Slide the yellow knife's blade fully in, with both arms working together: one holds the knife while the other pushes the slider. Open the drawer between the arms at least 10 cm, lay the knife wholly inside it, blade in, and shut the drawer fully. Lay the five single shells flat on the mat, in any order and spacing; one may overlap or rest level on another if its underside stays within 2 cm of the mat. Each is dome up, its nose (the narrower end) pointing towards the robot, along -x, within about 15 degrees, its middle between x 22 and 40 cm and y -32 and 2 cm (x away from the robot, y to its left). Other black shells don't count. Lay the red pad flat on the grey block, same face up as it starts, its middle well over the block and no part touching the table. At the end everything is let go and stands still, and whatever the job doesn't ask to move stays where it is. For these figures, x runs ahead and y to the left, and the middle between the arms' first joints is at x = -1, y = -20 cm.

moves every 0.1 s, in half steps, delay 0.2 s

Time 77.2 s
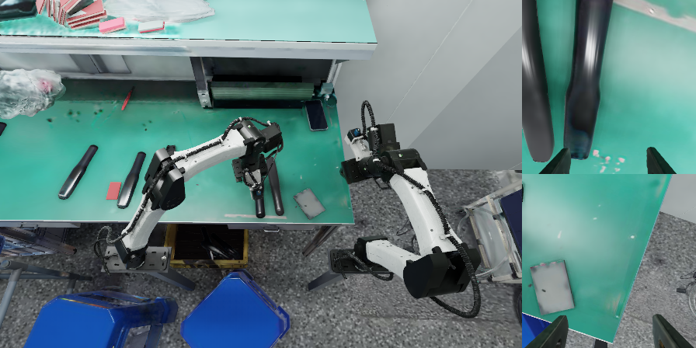C563 R574700356486591540594499533064 L491723359498600499405498468058

L366514582502392511500
L355514576502386511500
L348514568504382513500
L340514556503378515500
L338514546503376515500
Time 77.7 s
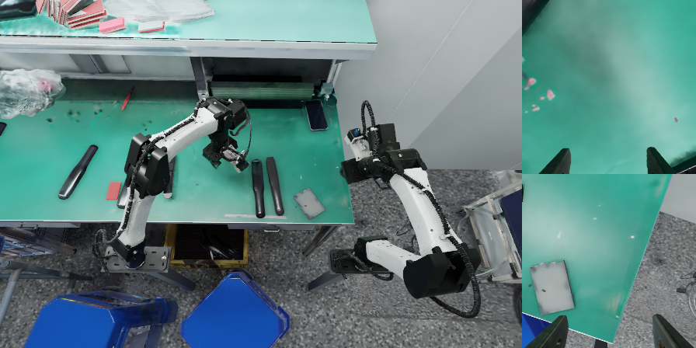C563 R574700356486591540594499533064 L464724375494600494445491417059

L335516533503374517500
L337516519503376517500
L342516506502378519500
L348516495502380519500
L356516484500384518500
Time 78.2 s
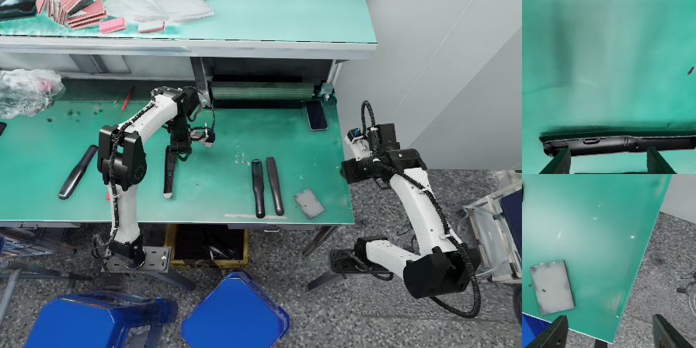C563 R574700356486591540594499533064 L430726383492599486522488403059

L366516478500390520500
L379514470500398520500
L394514467500406520500
L409514466499416518500
L423512469499426516500
